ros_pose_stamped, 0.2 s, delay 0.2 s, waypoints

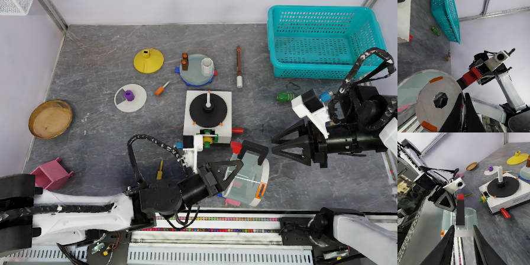R 176 -159 206, 1 94 -35, 85 -19 -49, 30. L 137 -70 174, 49 -87 -5, -8 -10 99, 7. Camera 5 -2 693, 38 3 -92, 1 -100 -3
right_pose: {position: {x: 0.1763, y: -0.1590, z: 0.2056}, orientation: {x: -0.718, y: -0.398, z: -0.282, w: 0.497}}
right_gripper: {position: 0.0303}
left_pose: {position: {x: 0.1367, y: -0.0702, z: 0.1742}, orientation: {x: 0.711, y: 0.143, z: 0.213, w: 0.655}}
left_gripper: {position: 0.0067}

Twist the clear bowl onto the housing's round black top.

right_pose: {position: {x: 0.1716, y: -0.1581, z: 0.2092}, orientation: {x: -0.717, y: -0.384, z: -0.273, w: 0.514}}
right_gripper: {position: 0.0308}
left_pose: {position: {x: 0.1370, y: -0.0700, z: 0.1737}, orientation: {x: 0.708, y: 0.143, z: 0.214, w: 0.658}}
left_gripper: {position: 0.0000}
